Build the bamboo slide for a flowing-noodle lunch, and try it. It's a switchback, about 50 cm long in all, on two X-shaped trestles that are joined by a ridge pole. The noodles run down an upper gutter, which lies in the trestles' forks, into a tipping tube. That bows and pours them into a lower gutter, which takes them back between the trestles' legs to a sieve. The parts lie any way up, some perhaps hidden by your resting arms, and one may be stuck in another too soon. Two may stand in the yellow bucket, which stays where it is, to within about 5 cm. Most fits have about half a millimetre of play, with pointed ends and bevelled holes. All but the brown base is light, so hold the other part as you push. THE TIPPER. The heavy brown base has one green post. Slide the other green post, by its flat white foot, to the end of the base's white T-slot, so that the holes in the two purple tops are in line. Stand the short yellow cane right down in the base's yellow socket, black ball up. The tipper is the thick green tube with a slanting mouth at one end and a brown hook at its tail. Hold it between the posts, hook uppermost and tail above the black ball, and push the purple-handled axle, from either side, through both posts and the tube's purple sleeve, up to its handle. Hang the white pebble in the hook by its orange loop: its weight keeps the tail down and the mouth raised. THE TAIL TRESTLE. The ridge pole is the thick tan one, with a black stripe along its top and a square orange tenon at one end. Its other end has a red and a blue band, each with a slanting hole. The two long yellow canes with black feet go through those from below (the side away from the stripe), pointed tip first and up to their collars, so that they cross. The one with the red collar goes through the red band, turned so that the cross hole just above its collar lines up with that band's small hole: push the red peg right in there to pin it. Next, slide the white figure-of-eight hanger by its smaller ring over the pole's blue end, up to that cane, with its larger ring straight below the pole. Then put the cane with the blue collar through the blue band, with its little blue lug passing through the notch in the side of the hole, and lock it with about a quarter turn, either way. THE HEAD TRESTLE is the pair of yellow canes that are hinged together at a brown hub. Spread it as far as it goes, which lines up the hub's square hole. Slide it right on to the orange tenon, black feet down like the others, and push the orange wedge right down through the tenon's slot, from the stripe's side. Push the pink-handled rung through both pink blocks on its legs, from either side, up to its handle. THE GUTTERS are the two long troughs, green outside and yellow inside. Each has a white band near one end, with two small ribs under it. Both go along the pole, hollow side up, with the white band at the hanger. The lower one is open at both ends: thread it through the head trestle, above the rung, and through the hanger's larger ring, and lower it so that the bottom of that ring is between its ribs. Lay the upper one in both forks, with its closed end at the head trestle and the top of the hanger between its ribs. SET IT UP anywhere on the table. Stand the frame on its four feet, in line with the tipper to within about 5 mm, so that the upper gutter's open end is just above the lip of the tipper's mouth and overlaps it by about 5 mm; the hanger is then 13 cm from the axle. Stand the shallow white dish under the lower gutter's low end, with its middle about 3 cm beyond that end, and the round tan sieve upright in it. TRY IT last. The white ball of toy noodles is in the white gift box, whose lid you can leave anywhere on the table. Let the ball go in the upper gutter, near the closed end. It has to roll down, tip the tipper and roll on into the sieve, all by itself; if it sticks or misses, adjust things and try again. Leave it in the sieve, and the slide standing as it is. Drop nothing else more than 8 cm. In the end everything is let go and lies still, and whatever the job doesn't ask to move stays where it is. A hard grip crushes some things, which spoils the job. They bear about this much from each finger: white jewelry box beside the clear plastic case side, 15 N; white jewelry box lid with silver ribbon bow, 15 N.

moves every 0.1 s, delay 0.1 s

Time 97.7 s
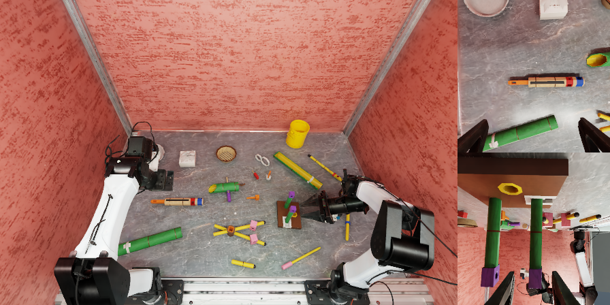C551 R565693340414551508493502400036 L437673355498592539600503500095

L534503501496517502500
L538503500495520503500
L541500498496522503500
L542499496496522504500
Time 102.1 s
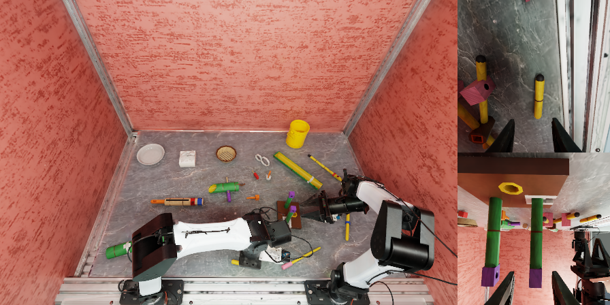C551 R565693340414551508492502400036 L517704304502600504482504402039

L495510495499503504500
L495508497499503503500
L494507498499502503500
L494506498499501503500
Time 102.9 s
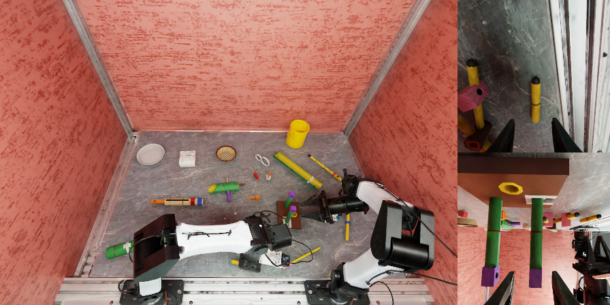C551 R565693340414551508492502400036 L517706303502600503480503402039

L497502499
L497501499
L498500499
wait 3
L500509499
L500519498
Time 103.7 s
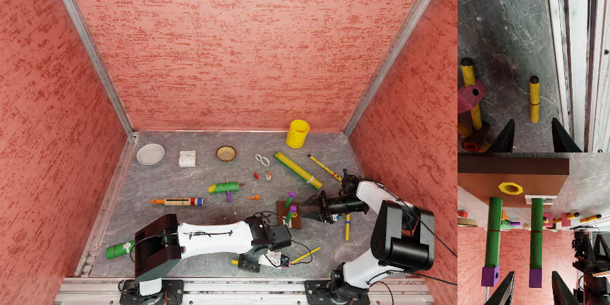C551 R565692340414551508492502400036 L516707303500600503479503402039

L500525498
L504524499
L508519501500500497500
L510510502500499496500
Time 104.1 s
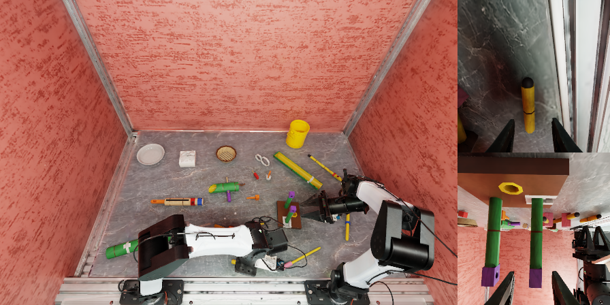C551 R565692340414551508492502400036 L513714302496600502479501402039

L509508502500499496500
L507508502500499497500
L504509502
L504510502
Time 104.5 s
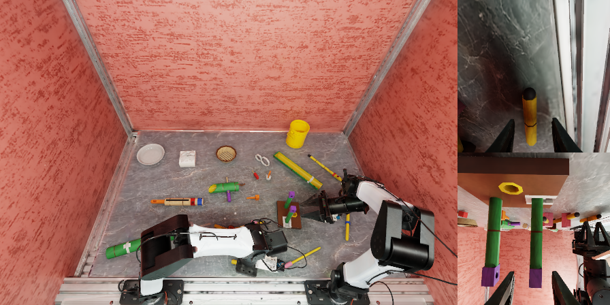C551 R565692340414551508492502400036 L514718302497600502479501402039

L504510502
L505510502
L505507502
L504504502
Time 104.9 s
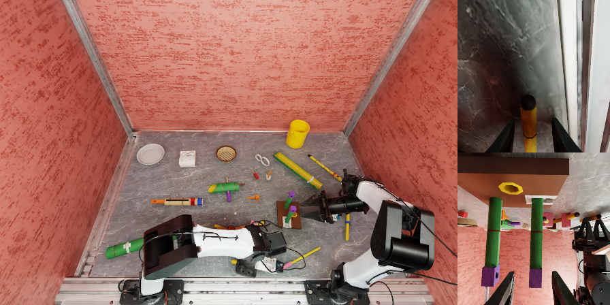C551 R565692340414551508492502400036 L514720302497600502479501402039

L504501502
L504500501500499498480
L504500501500499498480
L504500501500499498489
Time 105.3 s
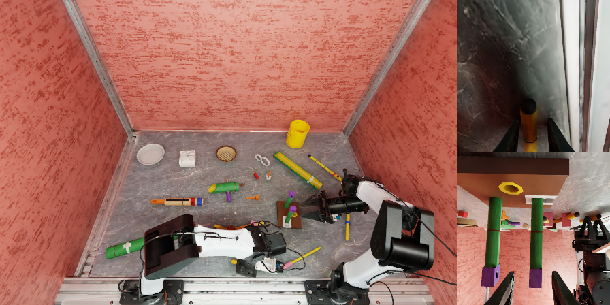C551 R565692340414551508492502400036 L514721302498600502479502402025

L503500501
hold
hold
L501500501499499499493
L501500501499499499493
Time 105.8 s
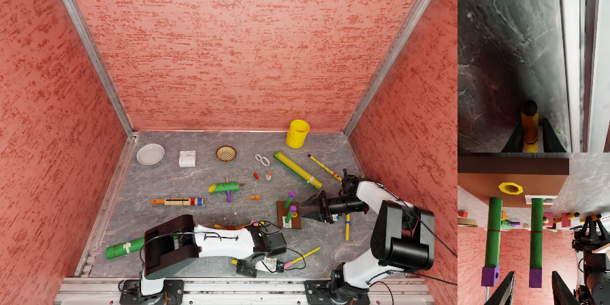C551 R565692340414551508492502400036 L515721302498600502479502402019

L501500500499500499495
hold
hold
hold
L500500499500500500486
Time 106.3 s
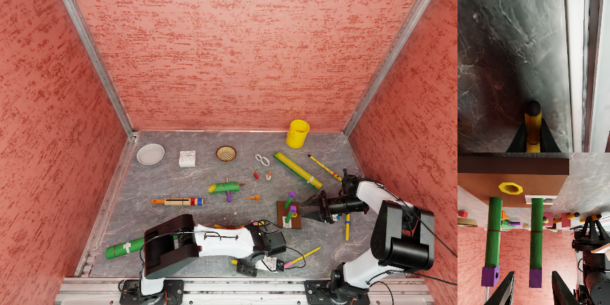C551 R565692340414551508492502400036 L515721302499600502480502402014

L500500499500500500486
L500500499500500500488
L500500499500500500488
L500500499500500500488
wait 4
L498489501
L497478502
L489470507500498500490
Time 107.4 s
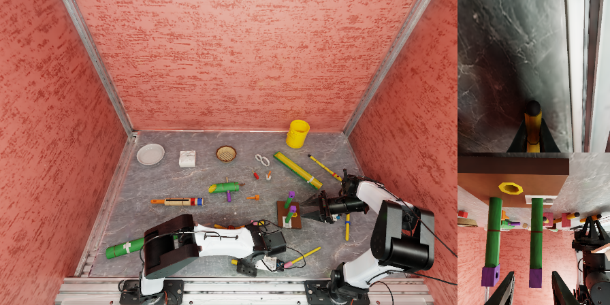C551 R565692340414551508492502400036 L515721302499600502480501402013

L483462512501497499490
L475462520502495498490
L466468522502495499490
L464479518501496502490
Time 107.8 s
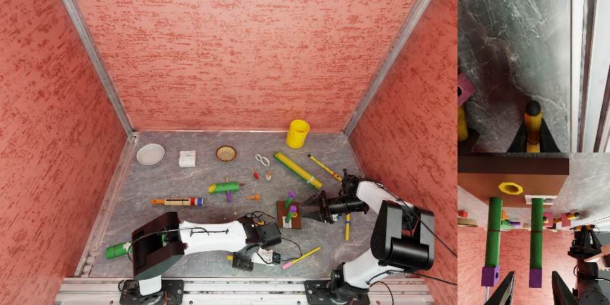C551 R565692340414551508492502400036 L510713306501600501485502401013

L459487514501496504490
L458489513501496503490
L460490513502497502490
L460492513502496501490
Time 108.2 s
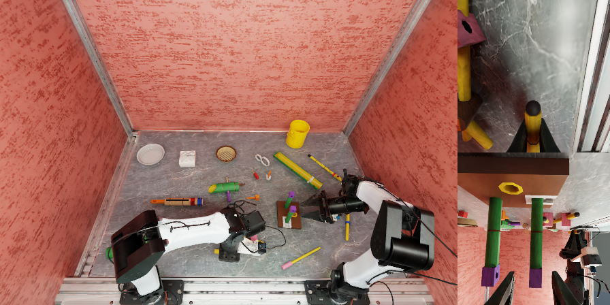C551 R565692340414551508492502400036 L498711310499600500493500400013

L459496511502496501490
L462499509502497502490
L462502508502497501490
L466504507503497500490
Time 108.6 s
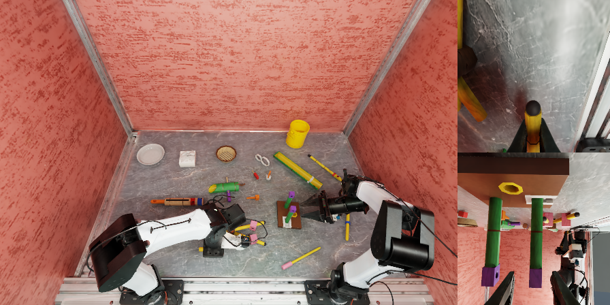C551 R565692340414551508492502400036 L485711312497600499500499400013

L467505506503497501490
L475506505503498500490
L482506505504499500490
L486506505504500500490
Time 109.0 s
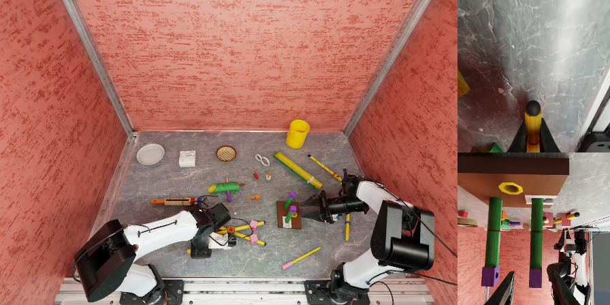C551 R565692340414551508492502400036 L474715312496600498506498400013

L489504506504500500490
L493500507504501500490
L496500507504501500490
L498501507504502500490
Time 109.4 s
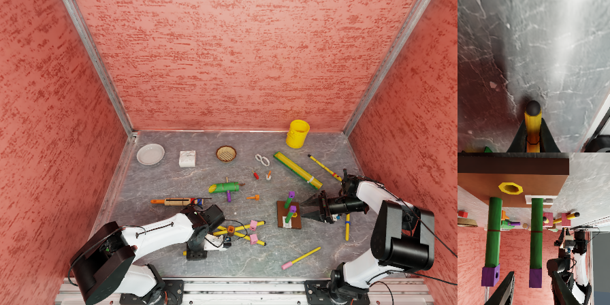C551 R565692340414551508492502400036 L471718312496600498508498400013

L498503506504502500490
L497505506503501501490
L497505506503501501490
L497503506503501501490
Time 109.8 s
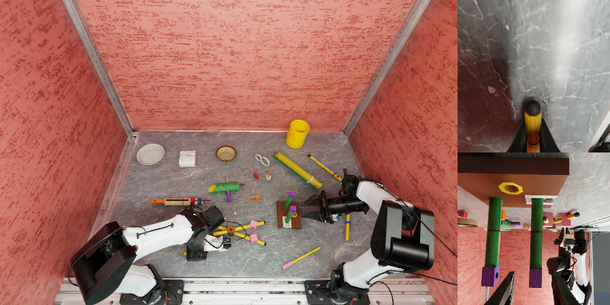C551 R565692340414551508492502400036 L471720312498600499507499400013

L497501505502501502490
L497500505502501502490
L497499505502501502490
L497499505502501502490
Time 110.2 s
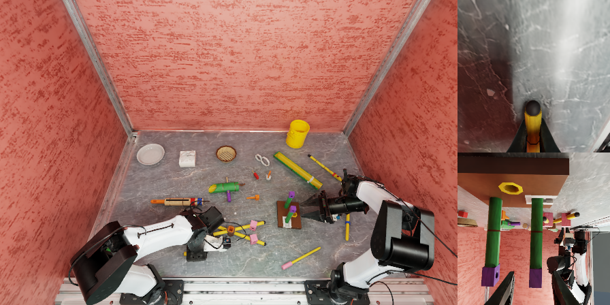C551 R565692340414551508492502400036 L471721312498600499507500400013

L497499505502501502490
L497499505502501502490
L497499505502501502490
L497499505502501502490
L497499505502501502522
L497499505502501502522
L497499506502501502518
L498500509504501502500
L497500509505501502500
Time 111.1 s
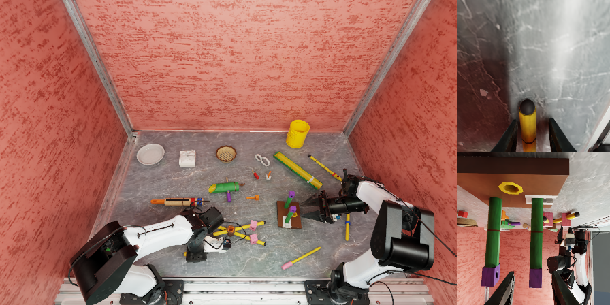C551 R565692340414551508492502400036 L471721311499600497507497400033

L497500509505501502500
L498488509505501502500
L499477509505502502500
L499466509505502502500
L501457509504502501500
L499467506503501502500
L495480502502501503500
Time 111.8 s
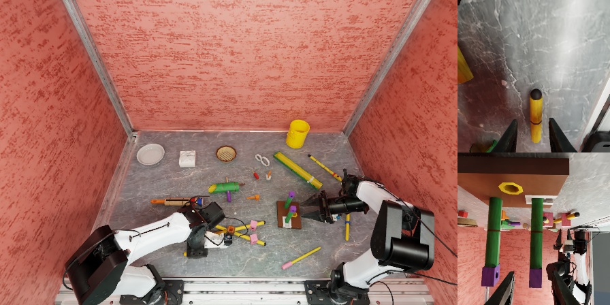C551 R565692340414551508492502400036 L473713313500600500507500400033

L492490500501501504500
L493491501502501503500
L495491503502501503500
L496491504503501502500
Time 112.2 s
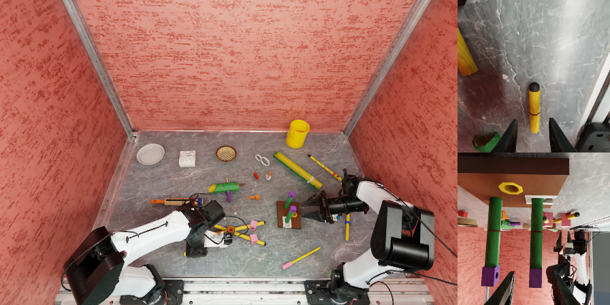C551 R565692340414551508492502400036 L472712312498600499507499400033

L498492505503501501500
L500494504
L501496503
L501499501
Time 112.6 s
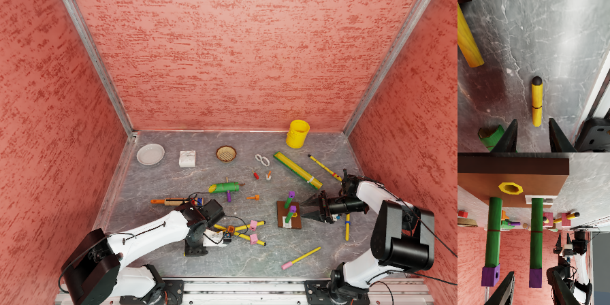C551 R565692340414551508492502400036 L471709313497600502507502400033

hold
hold
hold
R500495498503498500500 L500497509499498499500
R500491497507496500500 L499494518499497498500
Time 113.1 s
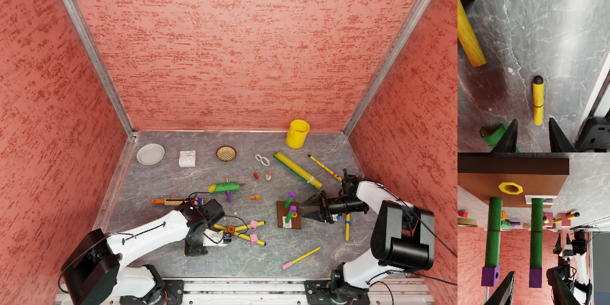C551 R565692340414551508493503400036 L471709314497600502506502400033

R499486495510495499500 L498491525499496498500
R499484495511494499500 L498492525498496498500
R499482494512494499500 L495491523498497499500
R499483493512493500500 L493490522497496499500
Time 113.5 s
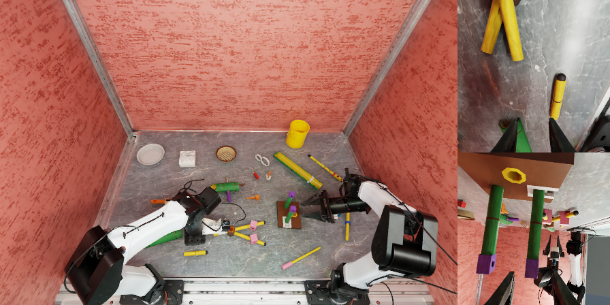C551 R565689339415551508497511401036 L471705322499600504512504401033

R499483492512493500500 L491489522497495498500
R499482491513493500500 L490489522497495498500
R499480490515492499500 L486486522497493498500
R498478489516492499500 L482483523497492498500
